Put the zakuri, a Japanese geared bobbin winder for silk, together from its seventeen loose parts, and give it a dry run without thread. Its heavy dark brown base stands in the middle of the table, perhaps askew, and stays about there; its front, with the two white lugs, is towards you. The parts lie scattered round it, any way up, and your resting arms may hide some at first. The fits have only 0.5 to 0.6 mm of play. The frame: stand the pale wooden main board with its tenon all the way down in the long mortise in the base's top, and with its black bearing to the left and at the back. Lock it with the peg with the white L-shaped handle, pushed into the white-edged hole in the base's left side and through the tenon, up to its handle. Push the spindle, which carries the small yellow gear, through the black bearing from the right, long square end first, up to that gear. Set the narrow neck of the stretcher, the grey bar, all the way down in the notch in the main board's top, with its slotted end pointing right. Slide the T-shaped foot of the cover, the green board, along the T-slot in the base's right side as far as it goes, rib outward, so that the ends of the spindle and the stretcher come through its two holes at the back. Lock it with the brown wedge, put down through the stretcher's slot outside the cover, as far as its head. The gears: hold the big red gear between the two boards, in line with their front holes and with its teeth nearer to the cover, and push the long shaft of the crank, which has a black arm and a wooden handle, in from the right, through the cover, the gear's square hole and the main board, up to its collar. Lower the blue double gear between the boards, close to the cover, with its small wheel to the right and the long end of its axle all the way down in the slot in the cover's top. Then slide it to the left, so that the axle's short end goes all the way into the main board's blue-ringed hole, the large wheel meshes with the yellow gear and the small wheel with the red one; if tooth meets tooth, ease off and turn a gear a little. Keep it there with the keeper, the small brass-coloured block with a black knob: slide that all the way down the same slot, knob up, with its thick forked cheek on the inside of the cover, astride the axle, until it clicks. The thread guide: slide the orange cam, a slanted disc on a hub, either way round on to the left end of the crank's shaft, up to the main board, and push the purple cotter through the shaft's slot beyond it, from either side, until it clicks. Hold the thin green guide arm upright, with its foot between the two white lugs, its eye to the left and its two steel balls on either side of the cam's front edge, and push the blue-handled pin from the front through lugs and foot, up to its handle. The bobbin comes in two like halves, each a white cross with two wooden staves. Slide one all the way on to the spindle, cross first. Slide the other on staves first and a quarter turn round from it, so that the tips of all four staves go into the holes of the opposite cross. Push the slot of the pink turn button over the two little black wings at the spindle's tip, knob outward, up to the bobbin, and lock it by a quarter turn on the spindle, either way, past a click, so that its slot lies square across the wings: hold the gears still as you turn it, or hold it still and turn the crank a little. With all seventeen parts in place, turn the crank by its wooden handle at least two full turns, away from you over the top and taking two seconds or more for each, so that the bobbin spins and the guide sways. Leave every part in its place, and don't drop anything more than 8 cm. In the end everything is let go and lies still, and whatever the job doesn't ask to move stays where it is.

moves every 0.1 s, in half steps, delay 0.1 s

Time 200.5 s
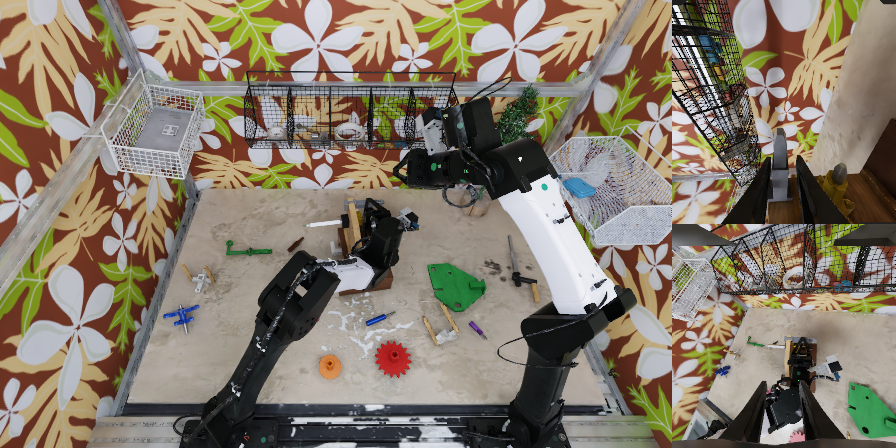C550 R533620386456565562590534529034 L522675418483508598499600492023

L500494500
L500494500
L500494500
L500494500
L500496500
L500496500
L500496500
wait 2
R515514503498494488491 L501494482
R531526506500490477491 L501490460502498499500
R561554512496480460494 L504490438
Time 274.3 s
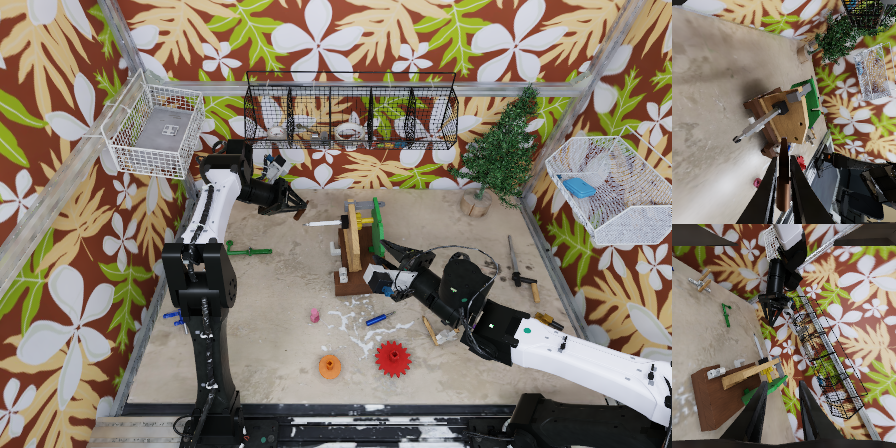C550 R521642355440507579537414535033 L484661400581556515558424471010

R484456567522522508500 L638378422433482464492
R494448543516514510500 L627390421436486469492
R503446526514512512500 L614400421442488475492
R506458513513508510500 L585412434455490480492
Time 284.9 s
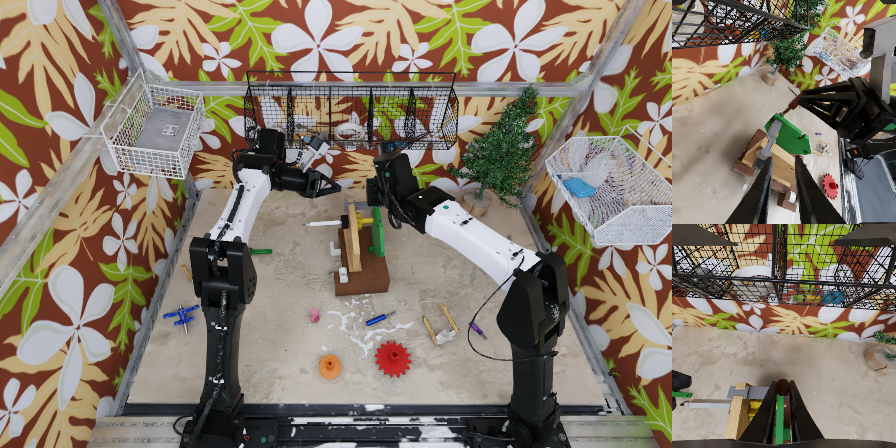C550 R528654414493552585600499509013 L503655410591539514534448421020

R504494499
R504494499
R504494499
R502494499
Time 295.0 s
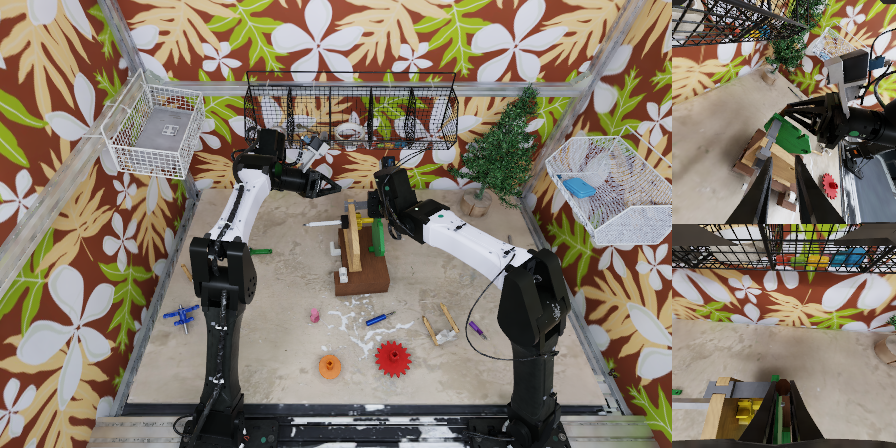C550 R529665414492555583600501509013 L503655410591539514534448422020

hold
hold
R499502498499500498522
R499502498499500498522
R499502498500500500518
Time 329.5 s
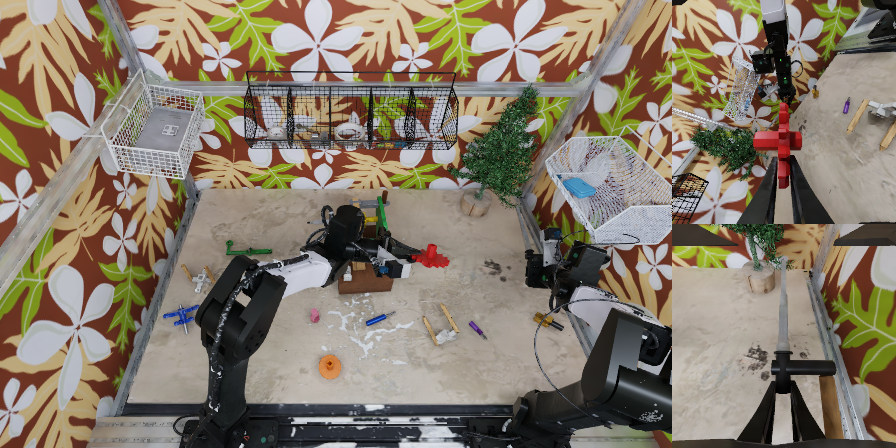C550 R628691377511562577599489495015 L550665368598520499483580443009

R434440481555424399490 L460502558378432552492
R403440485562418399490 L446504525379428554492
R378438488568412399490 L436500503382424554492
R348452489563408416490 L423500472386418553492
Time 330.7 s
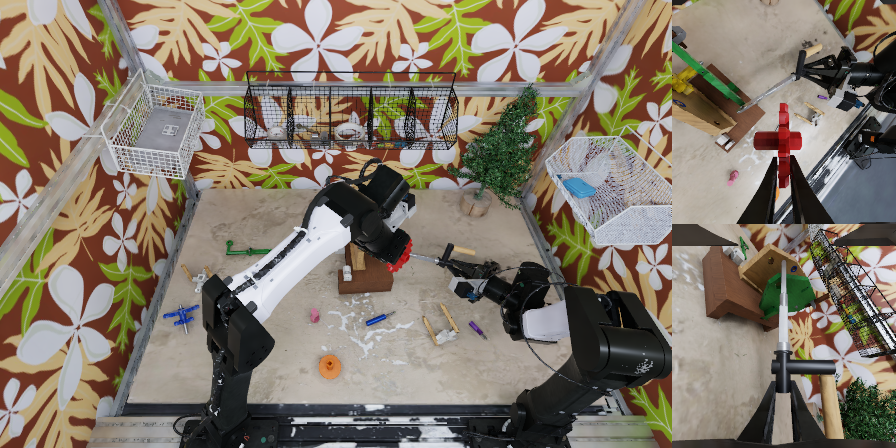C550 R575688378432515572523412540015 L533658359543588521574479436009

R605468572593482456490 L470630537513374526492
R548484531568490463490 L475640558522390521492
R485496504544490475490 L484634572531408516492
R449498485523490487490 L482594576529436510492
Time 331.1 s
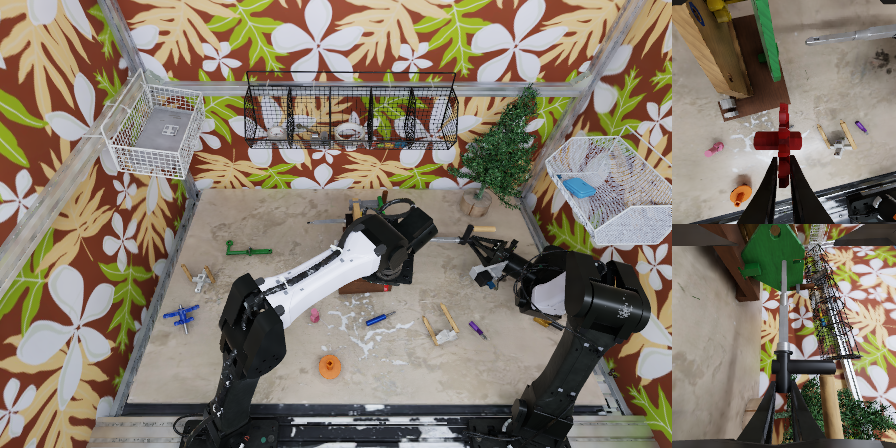C550 R590684393429499570505400505015 L530678359513592536598493484009

R448504483512490493490 L482550576526458507492
R476514486 L486510565521476504492
R492516491 L487496554518486503492
R497516493 L485492543514490504492
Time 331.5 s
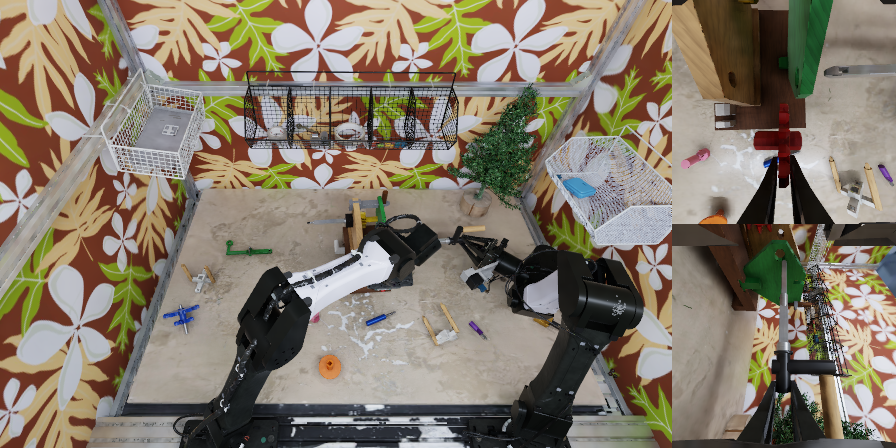C550 R583682391425496566501400495015 L530689366503590544600496503009

R498518491 L487494528512494506492
R497520493494502499490 L489498522508496507492
R498518494 L489500519508496507492
R499512498 L488500517509496508492
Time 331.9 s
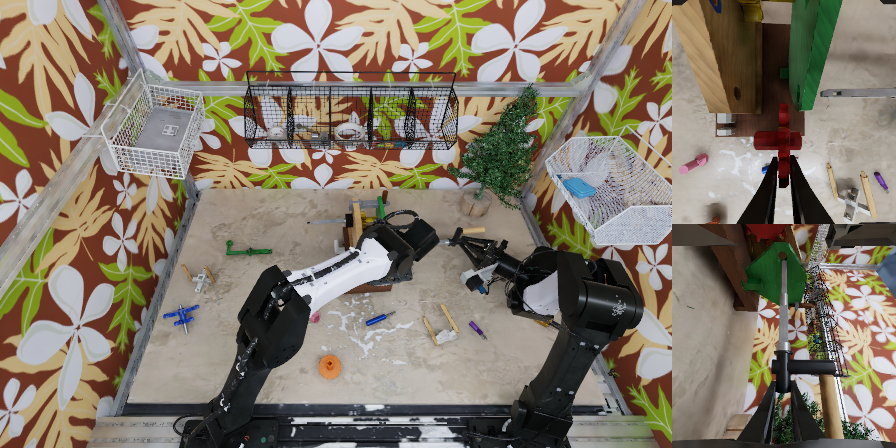C550 R583683391425497566500400495015 L530688369503589545600494504009

R500508500 L485500517509496508492
R500506500 L487500516506496508492
R499504498 L490500510504498505492
L495500507
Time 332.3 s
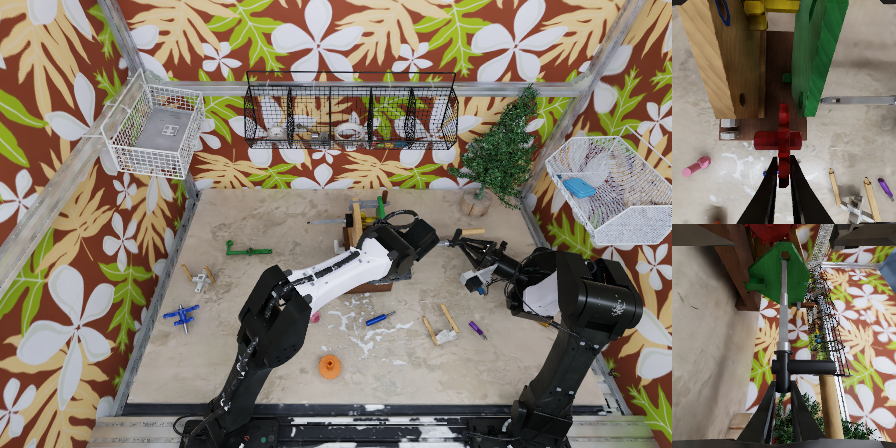C550 R583684391425498567500400496015 L529688371501588548600496506009

hold
hold
hold
hold
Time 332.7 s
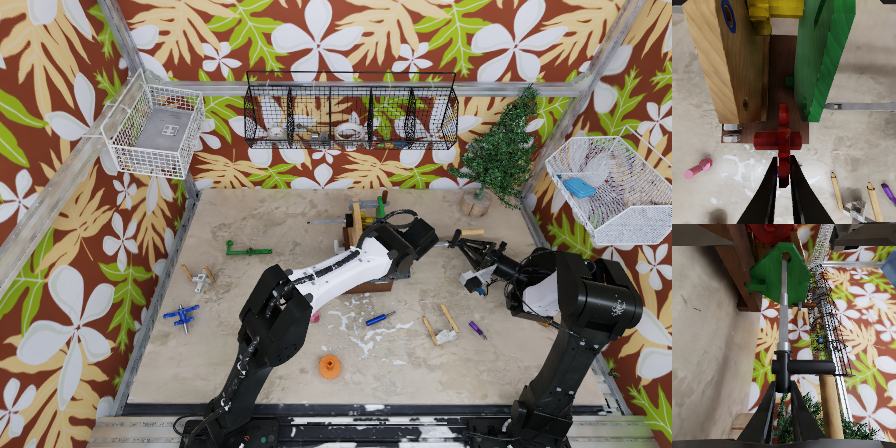C550 R583685390425498567500400498015 L528688371500587549600497506009

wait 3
L501500502
L501498504500502500492
L499500508
L497502513
L497504515
L498504514
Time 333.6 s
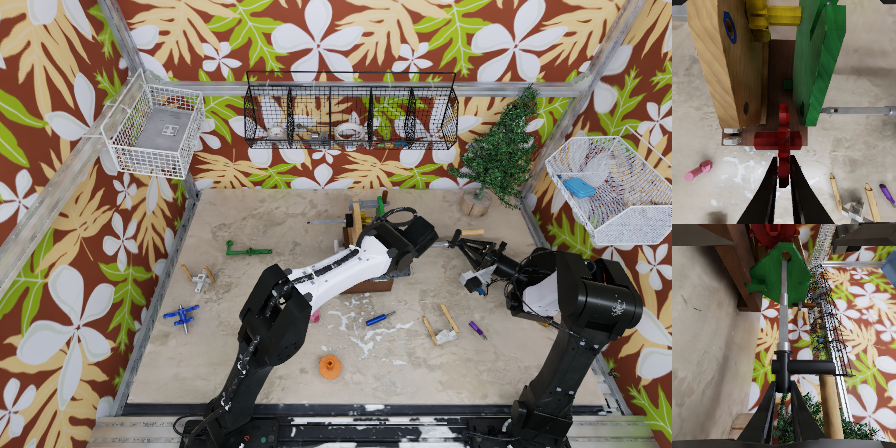C550 R583685390425498567500400498015 L528687373500587549600497506009

L499506511
L500504510
L501504507
L500504503
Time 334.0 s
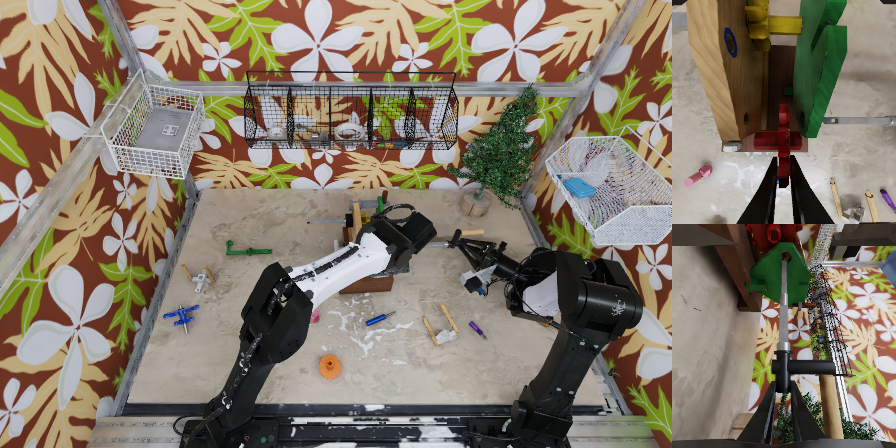C550 R583685390425498567500400498015 L528687375500587550600497506009

L496504501
L492504499
L489506499
L486506498
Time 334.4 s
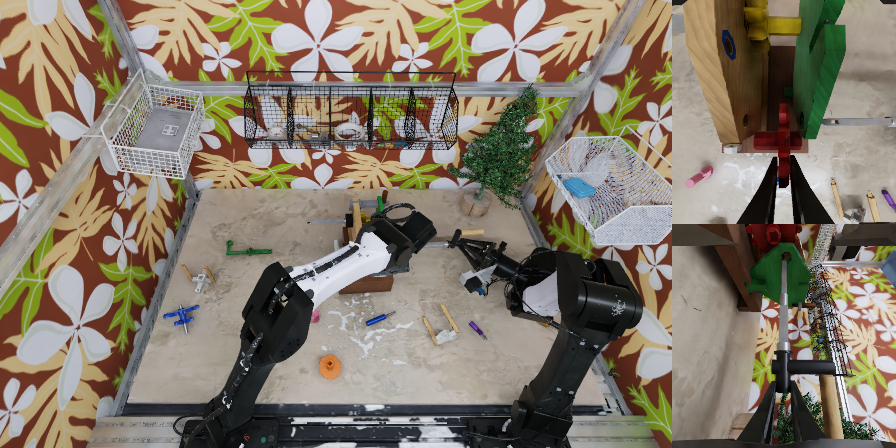C550 R583685390425498567500400498015 L528687375499587550600498505009

L487504500
L493500498
L494496499
L494494502
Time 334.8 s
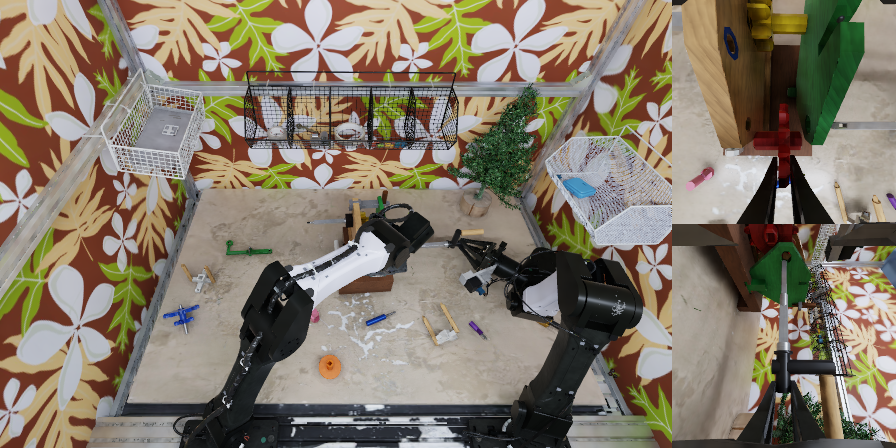C550 R583685390425498567500400498015 L527688376499587549600498506009

L494490505
L496488508
L496484511
L497484513
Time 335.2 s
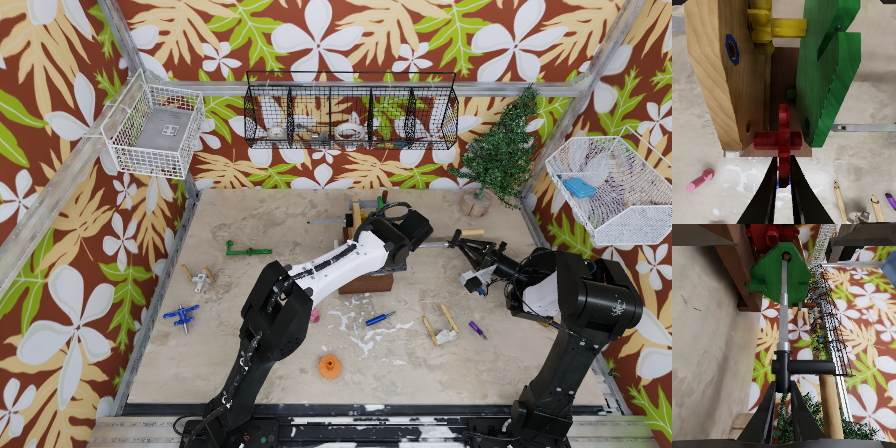C550 R583685390425498567500400498015 L527687377500587550600497506009

L499490508
L499494506
hold
L498502501
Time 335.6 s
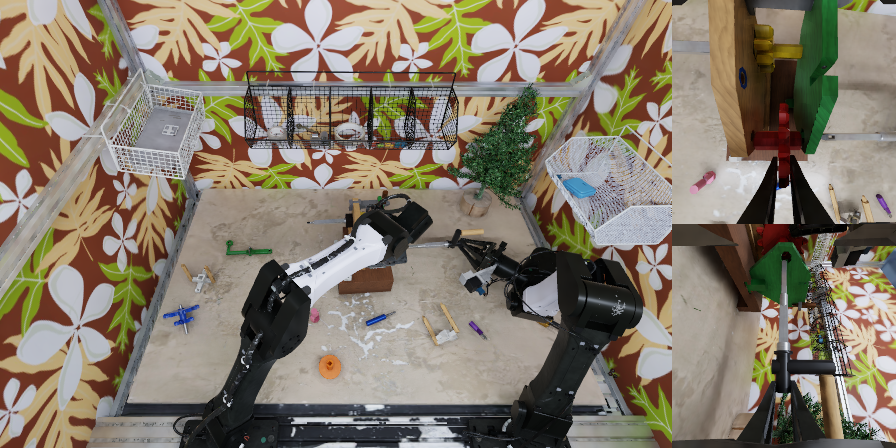C550 R583685390425498567500400498015 L527683380500586551600496506009

L498500501
hold
L500498503
L500496503
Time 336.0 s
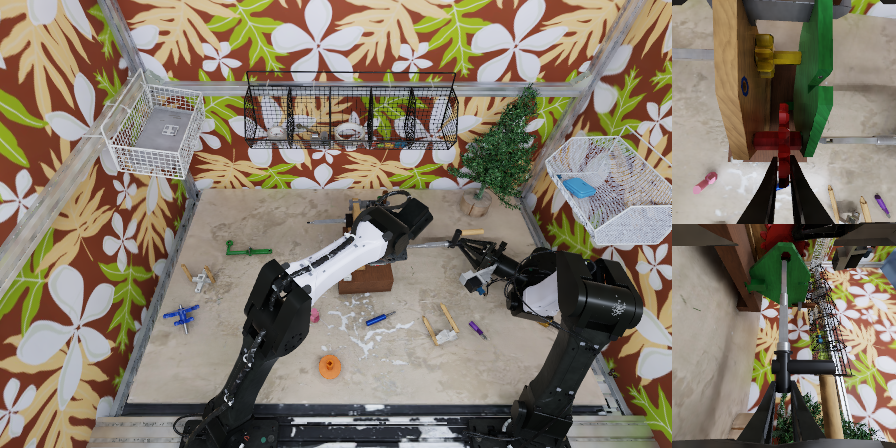C550 R583684390425498567500400497015 L527682381500586551600497506009

hold
L500504497
L499510493
L502510493
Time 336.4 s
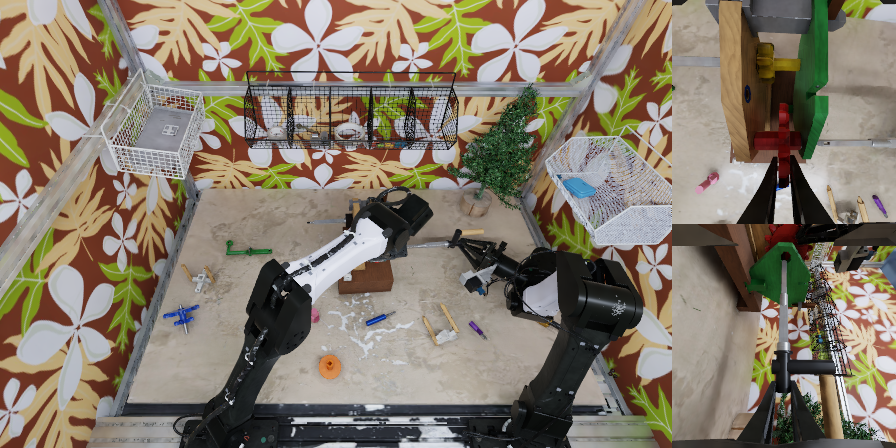C550 R583684390425498567500400497015 L527681382500586551600497506009

L503508495
L502508496
L502504499
hold
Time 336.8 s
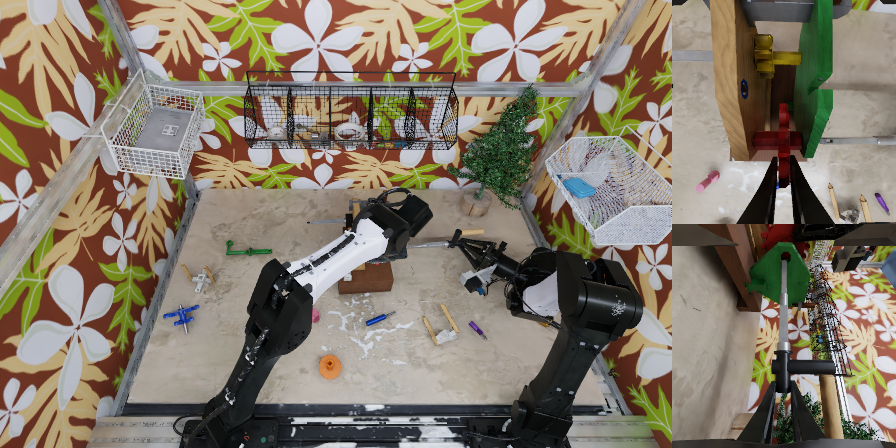C550 R583684390425498567500400497015 L527682381500587549600497506009

hold
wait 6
R496500498498502501490
R492500496497502503490
R487500497
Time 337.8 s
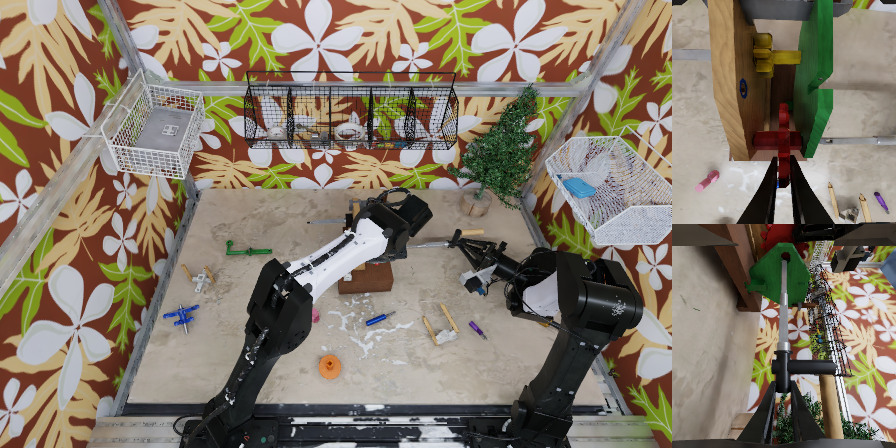C550 R583684390425498566500400497015 L527682381500588548600497505009

R489498499
R490500500
R491500502
R491500502
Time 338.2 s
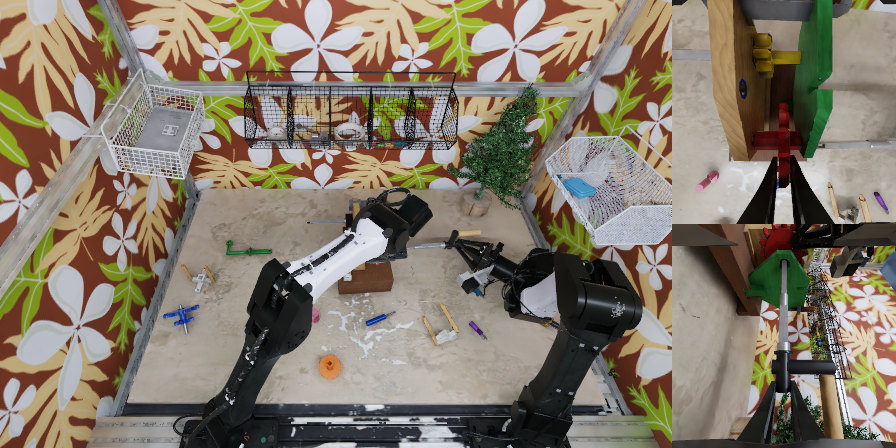C550 R580684389425498566500400498015 L527682381500587549600497505009

R491500502
R496500501
R498502501
hold
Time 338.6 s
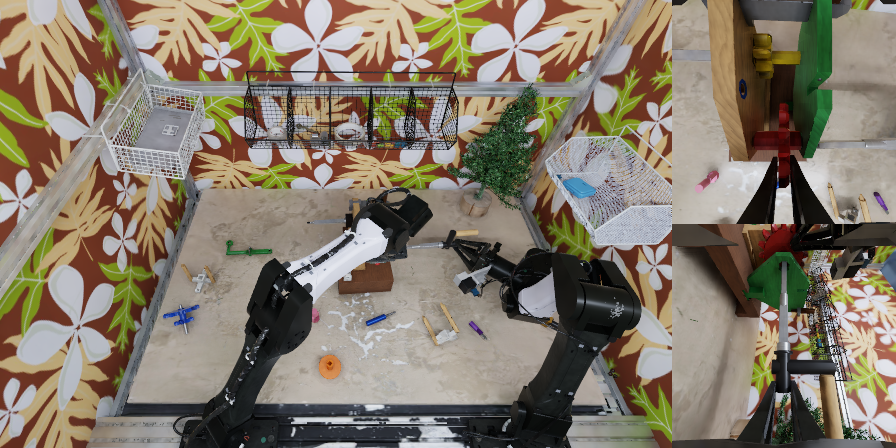C550 R579684389425498566500400498015 L527682381500587549600497505009

hold
hold
hold
hold
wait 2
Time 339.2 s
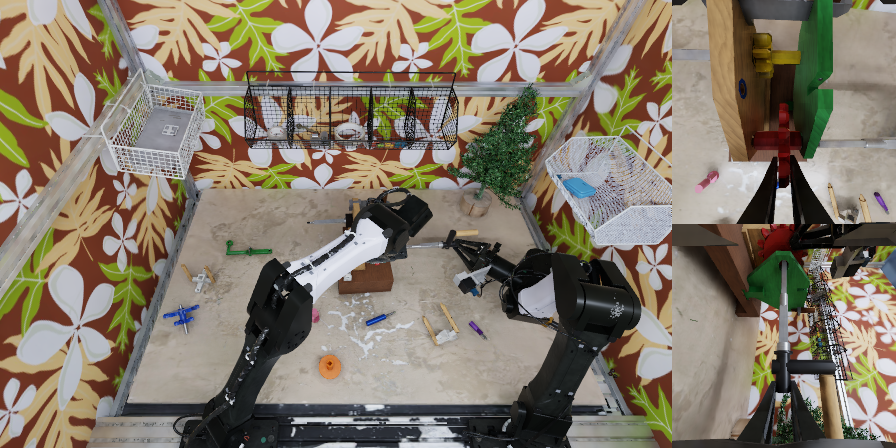C550 R579684389426498567501400498015 L527682381500587549600497505009

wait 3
R500502503
R497504505
R498504504
R499504506
R501504504
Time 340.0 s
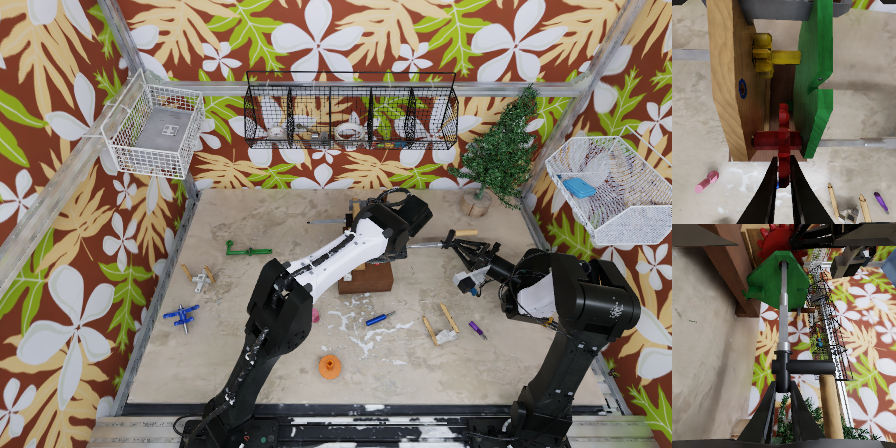C550 R578684389426498567501400498015 L527682381500587549600497505009

R501504504
R501504504
R501504504
R501504504
R501504504
R501504504
R501504504
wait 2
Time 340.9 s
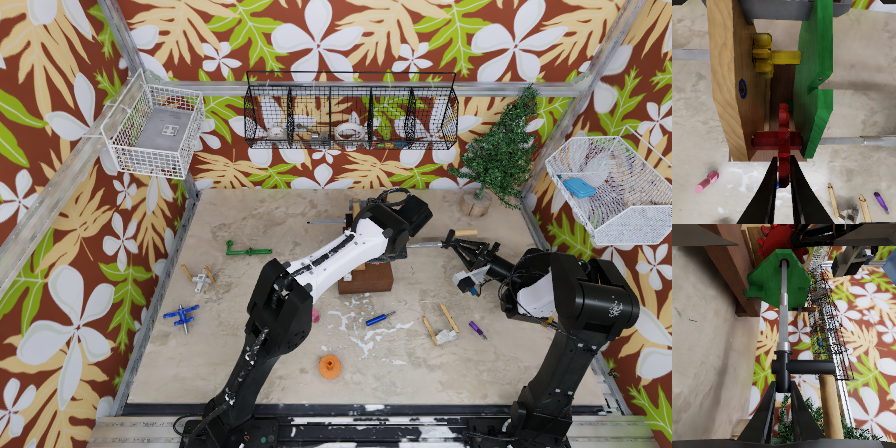C550 R579684390426498567501400499015 L527682381500587549600497505009

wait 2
R499500498
R496500498
R493500498
R493500498
R493500498
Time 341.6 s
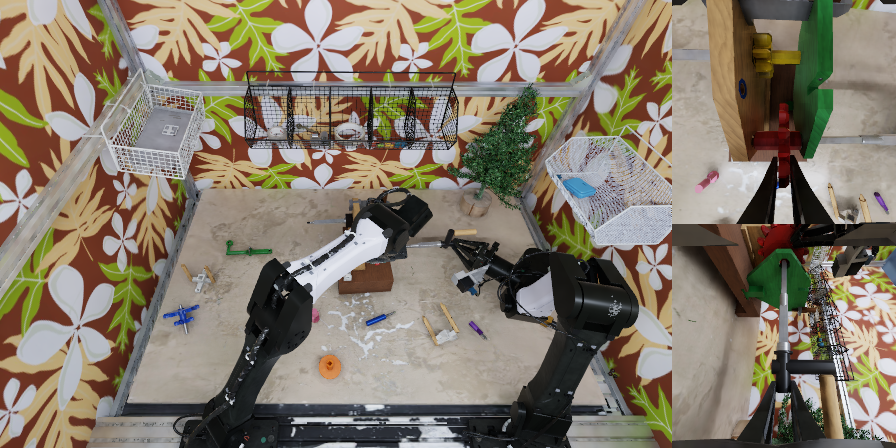C550 R578684390426498567501400499015 L527682381500587549600497505009

R493500498
R495500497
R497500497
hold
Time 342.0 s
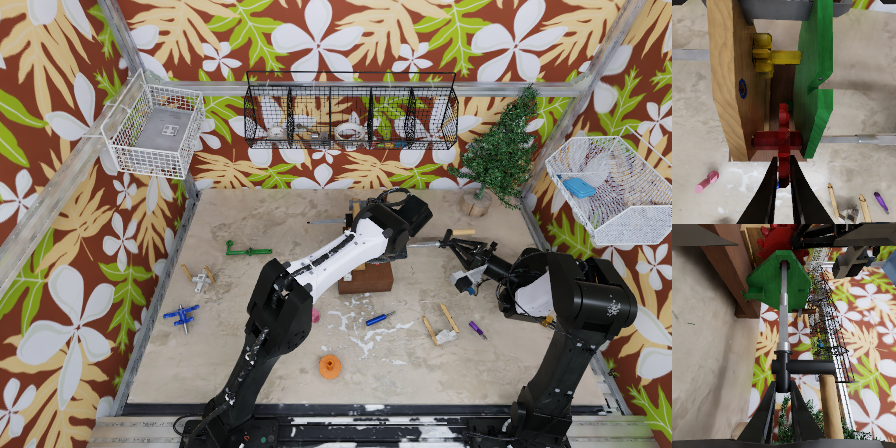C550 R577684390426498567501400498015 L527682381500587549600497505009

hold
R499500496
R499500496
R499500496
R499500496
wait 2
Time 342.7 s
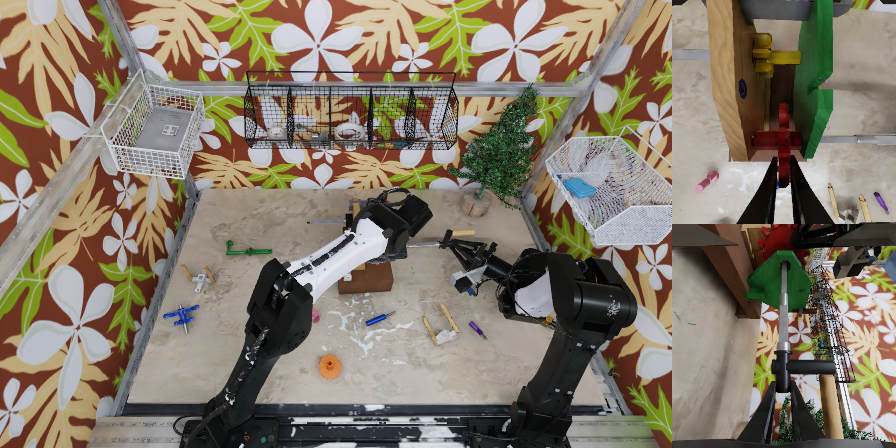C550 R577685390426499567501400499015 L527682381500587549600497505009

hold
R500496500
R500496500
R500496500
R500496500
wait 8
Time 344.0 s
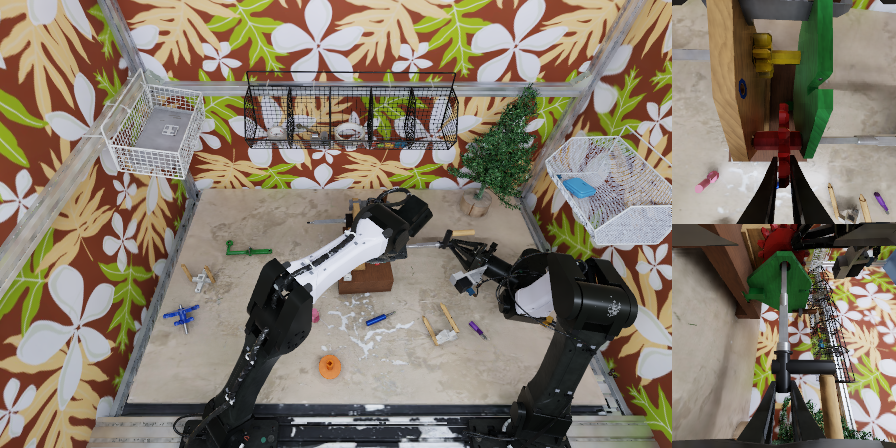C550 R577685390426498567501400499015 L527682381500587549600497505009

hold
R495500497499500498490
R491500495496498498490
R487500493
R484504493494498499490
R479508494493498501490
R478506495494498502490
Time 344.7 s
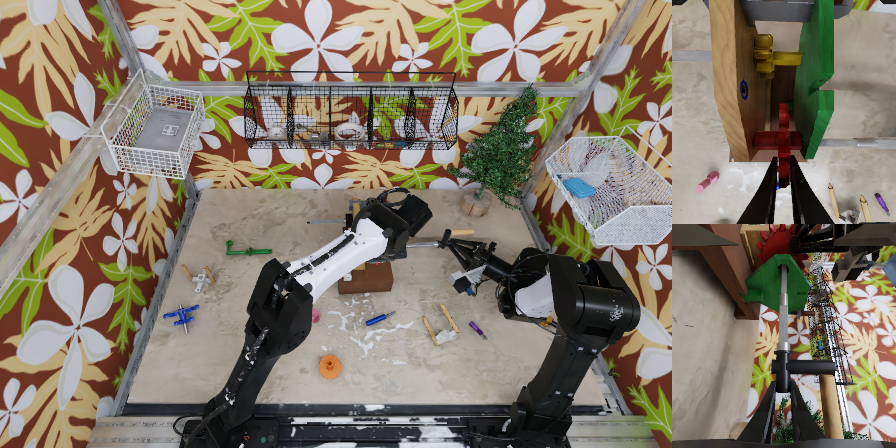C550 R575683389426499567500400498015 L527682381500587549600497506009

R481506495494498502490
R482506497
R481506495
R483506495
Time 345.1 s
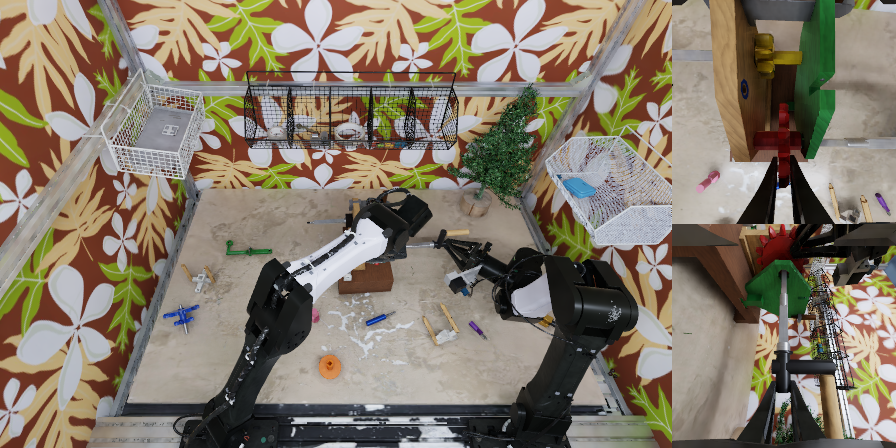C550 R573683389426499567500400498015 L526682381499587549600497506009

R482506494
R481506495
R481504495
R481504495
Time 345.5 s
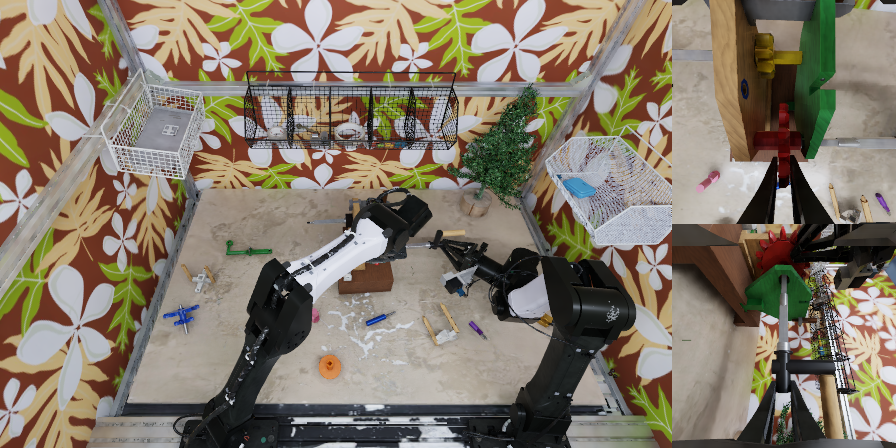C550 R570684389426500567500400499015 L526682381499587549600498506009

R481504495
R483504495
R482504497
R481504495
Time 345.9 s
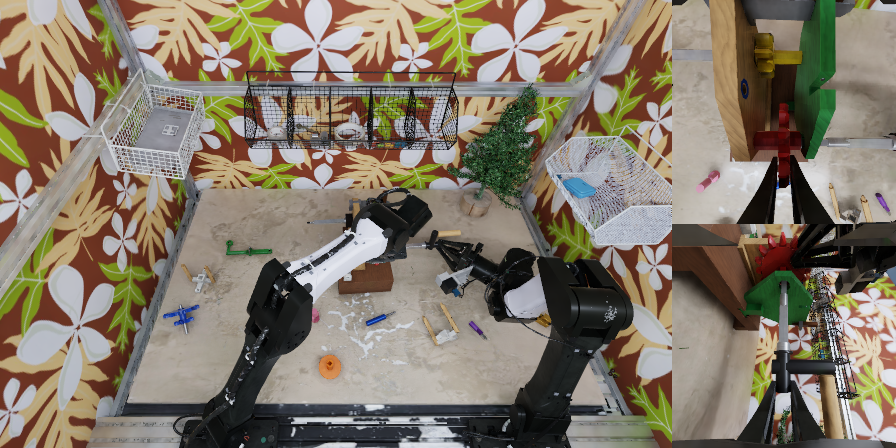C550 R567684389426500567500400499015 L526682381499587549600498506009

R482504494
R483504495
R481502495
R482502497
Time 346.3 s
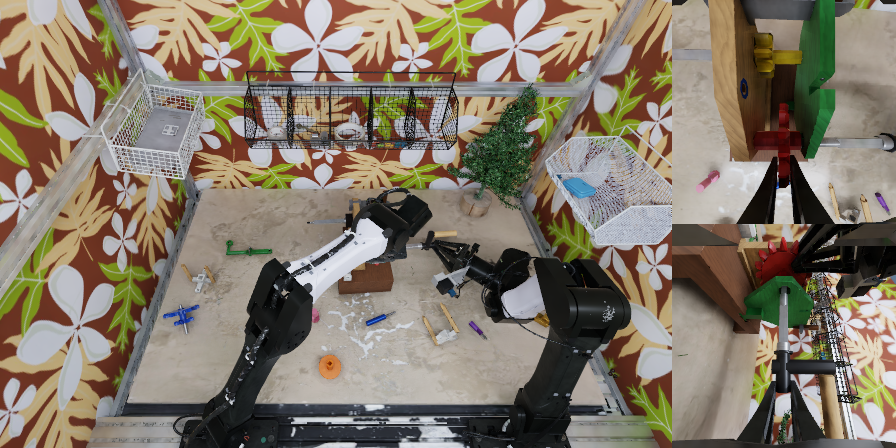C550 R565684388426500567500400500015 L527682381500587548600497506009

R481502495
R481502495
R483502495
R481504495
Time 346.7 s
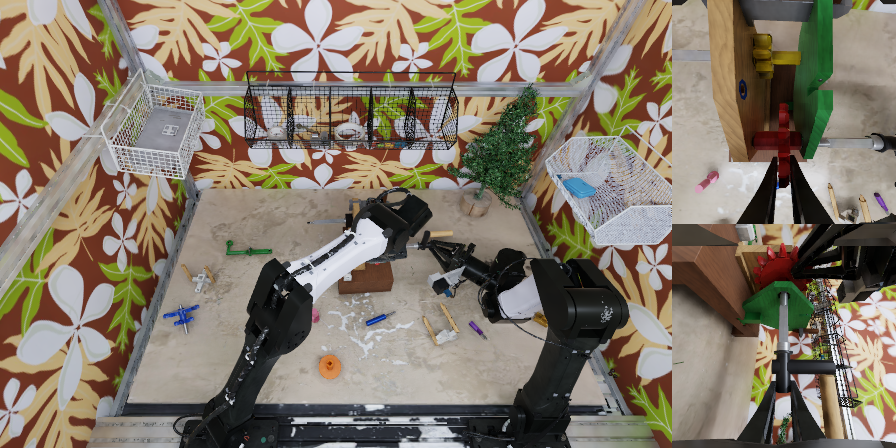C550 R562684388426500567500400499015 L527682381500587549600497505009

R481504495
R482504494
R482504494
R479504494
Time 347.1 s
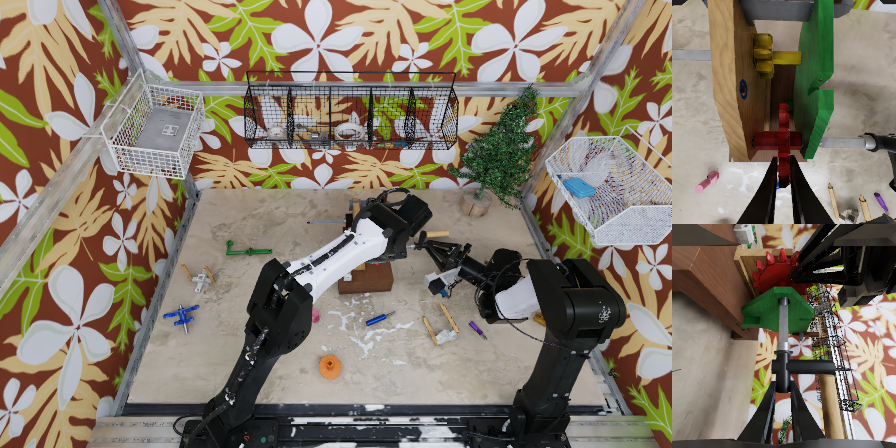C550 R560684388426500568500400500015 L527682381500587549600497506009

R477504493
R472502494
R469502494 L504500499
R467502491 L504500499
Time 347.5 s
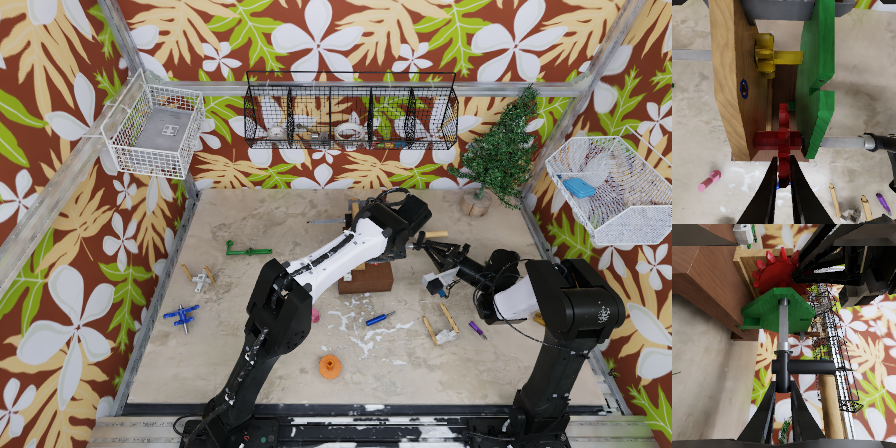C550 R559684388427500568500400500015 L526682381499587548600498506009

R464502490498494501490 L503500500
R466502489498492501490 L501502502
R474502490498492501490
R474502490498492501490
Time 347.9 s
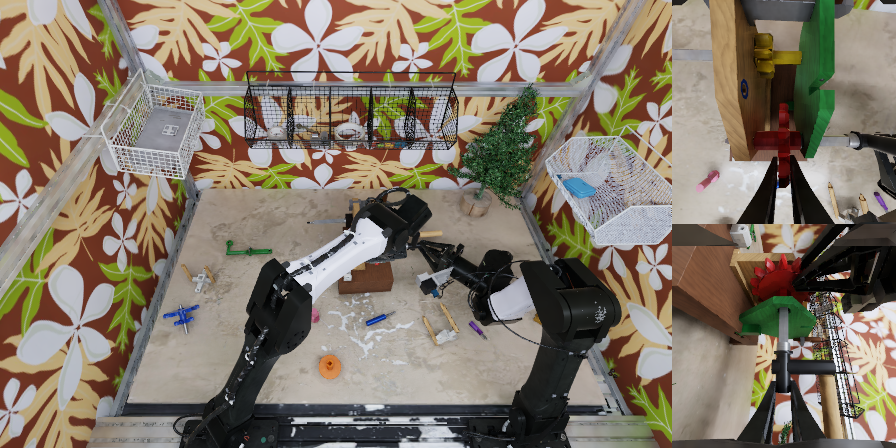C550 R556684388427500569500400500015 L527682381500588548600497506009

R471502490498492501490
R471502490498492501490
R470502491498492501490
R467502491498492501490
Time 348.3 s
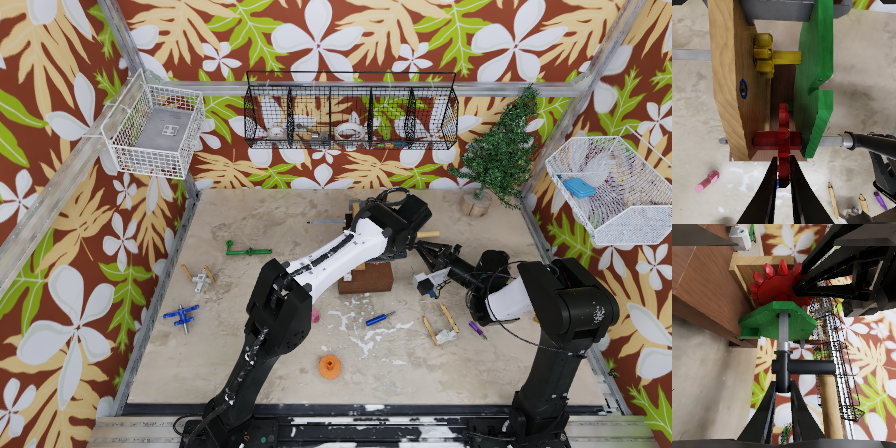C550 R554684388428500569499400500015 L527682381500588548600497506009

R466502489498492501490
R467502491498492501490
R467502491498492501490
R467502491498492501490
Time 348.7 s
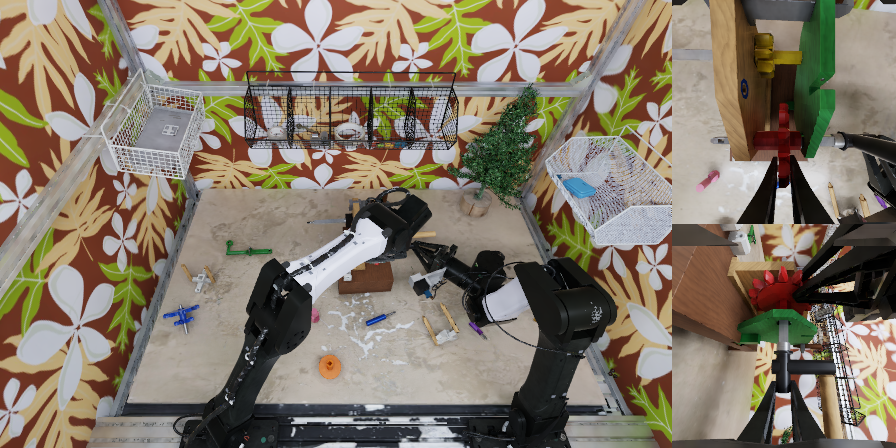C550 R552684388428500569499400500015 L526682381500588548600497506009

R464502490498492501490
R464502490498492501490
R467502491498492501490
R465502492498490501490
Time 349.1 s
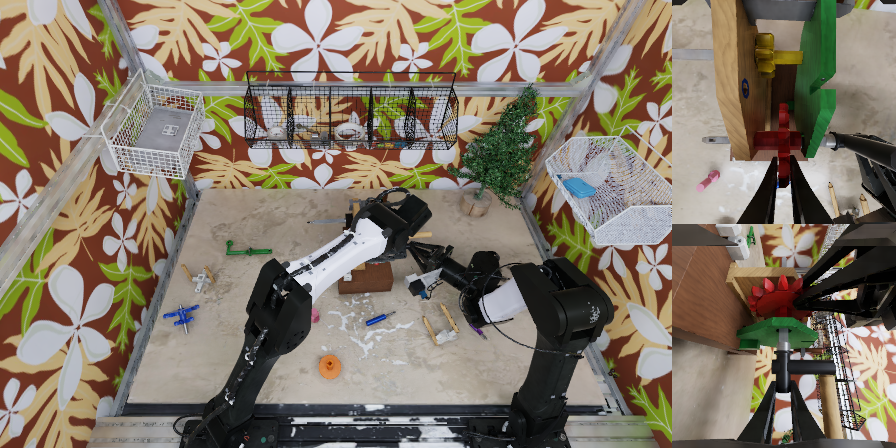C550 R549684387428500570499400500015 L526682381500588548600497506009

R464502490498490501490
R462502492498490501490
R457502491500490503490
R456500490500488503490
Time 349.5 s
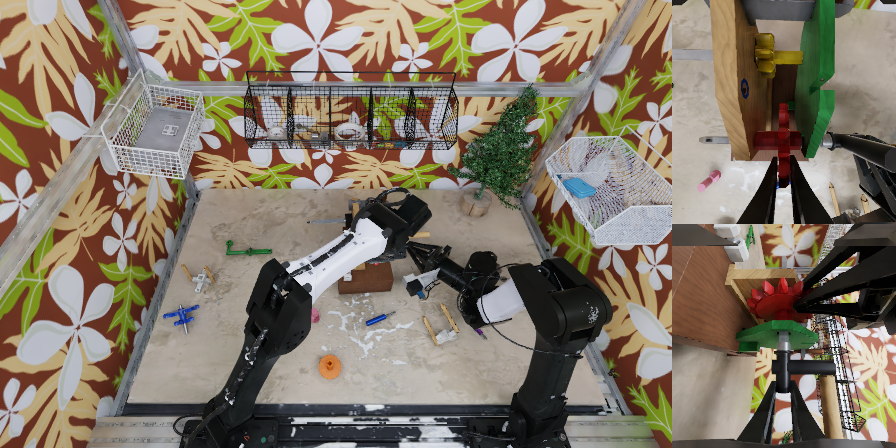C550 R548684387429500570499400500015 L526682381499587548600498506009

R456500490500488503490
R454502488500486503490
R453500486500484503490
R456500487500484503490 L504500502
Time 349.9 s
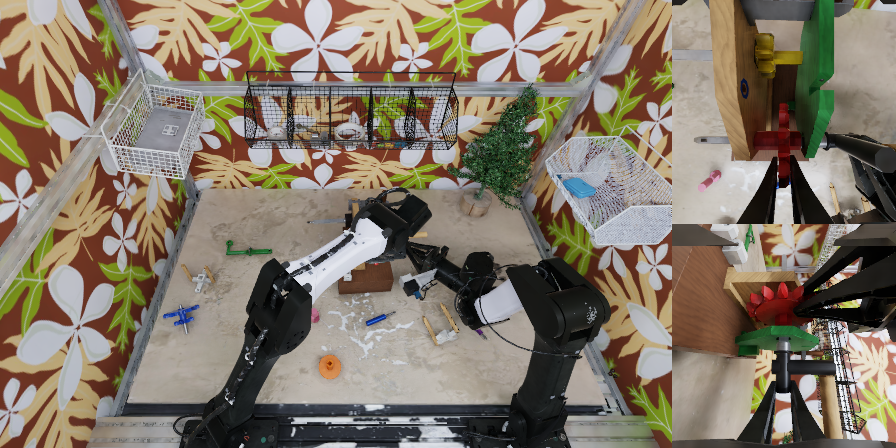C550 R546684387429500571499400500015 L526682381499587549600498505009

R459500487500484503490
R464502490500486503490
R469502494500488503490
R472502497500490503490
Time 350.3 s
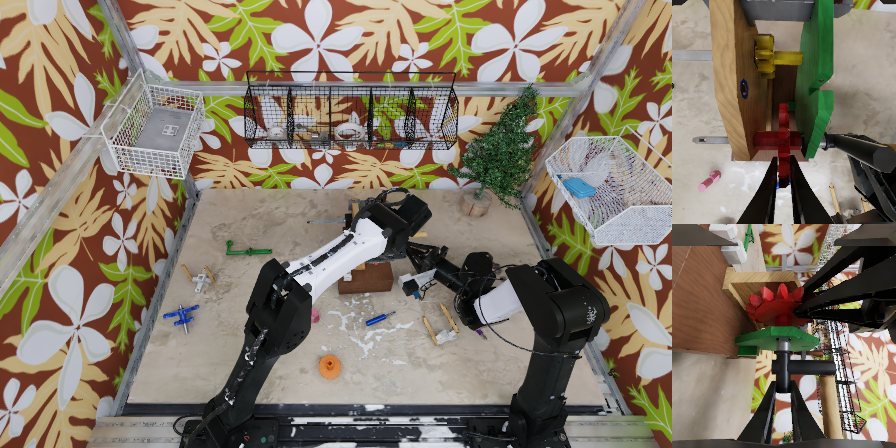C550 R546684387430500571500400500015 L526682381499587549600498505009

R471502495500490503490
R471502495500490503490
R471502495500490503490
R471502495500490503490
R471502495500490503490
R471502495498490501490
R472502494498488501490
R473502496498488501490
R473502496498490501490
R481504495500490503490
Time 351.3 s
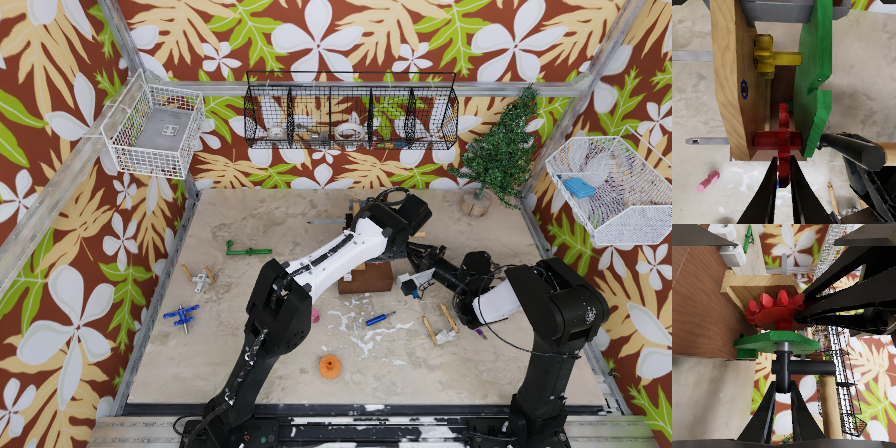C550 R545684387429501571499400500015 L527682381500587549600497505009

R485502494500492503490
R486502496500492503490
R486502496498492501490
R486502496498492501490
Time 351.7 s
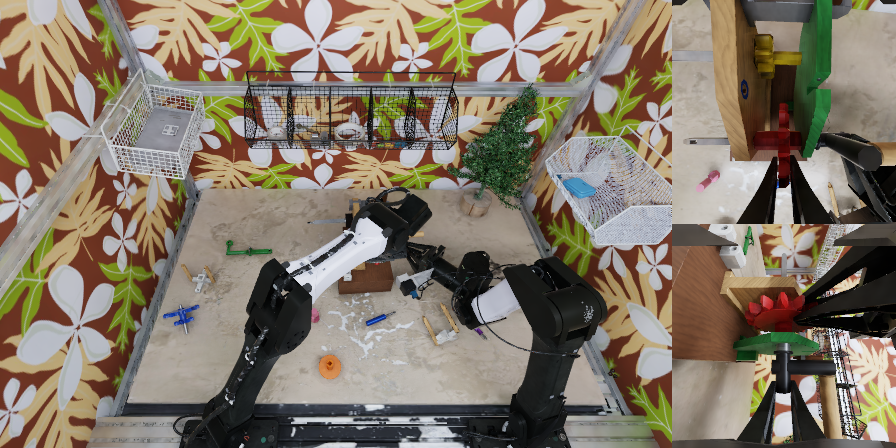C550 R544684388429500570500400500015 L527682381500587548600497505009

R486502496498492501490 L500502500502500499514
R486502496498492501490 L500502500502500499512
R486502496498492501490 L500502500500500500510
R486502496498492501490 L491506492
R486502496498492501490 L490506490
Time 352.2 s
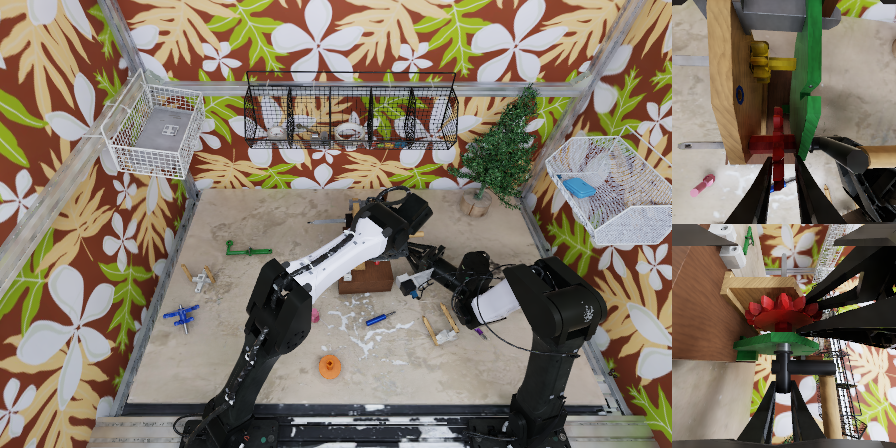C550 R544684387429500570500400500015 L528681382502586550600495505020

R486502496498492501490 L490506490
R486502496498492501490 L490506490
R486502496498492501490 L491506492
R486502496498492501490 L491506492
R486502496498492501490 L492504493
R486502496498492501490 L496502495
R486502496498492501490
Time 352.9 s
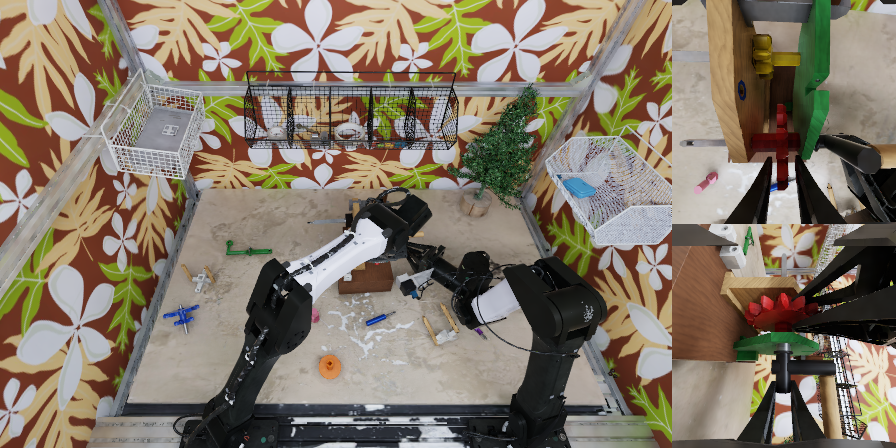C550 R544684387429500570500400500015 L527682381500587549600497505020

R486502496498492501490 L500496500
R486502496498492501490 L501496502
R486502496498492501490 L501496502
R486502496498492501490 L501496502
R486502496498492501490 L501496502
R486502496498492501490 L501496502
R486502496498492501490 L501496502
R486502496498492501490 L501496502
R486502496498492501490 L501496502
R486502496498492501490 L503496500
R486502496498492501490 L503496500
R486502496498492501490 L501496502
R486502496498492501490 L501496502
R486502496498492501490 L501496502
R486502496498492501490 L503496500
R486502496498494501490 L501496502
R486502496498494501490 L501496502
R486502496498492501490
R486502496498492501490
R489500493501500502490
R491500492504506502490
R487500490504502502490
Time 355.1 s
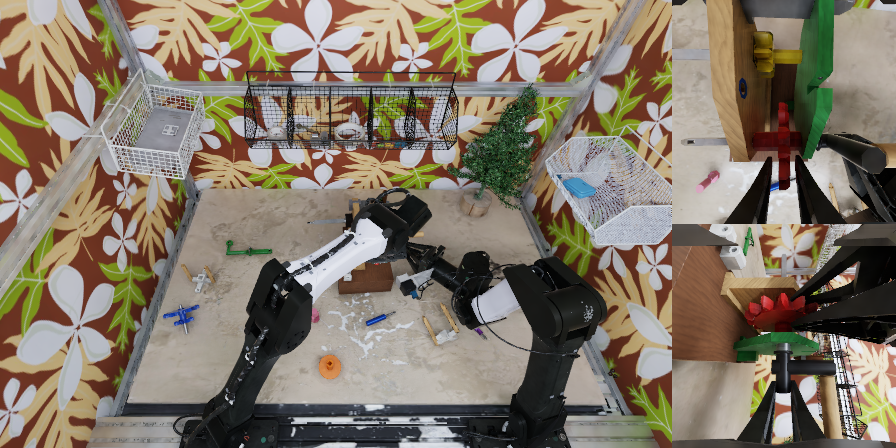C550 R544684387429500570500400500015 L527682381500588548600497505020

R486500488504500502490
R493500488
R494500489
R494500489
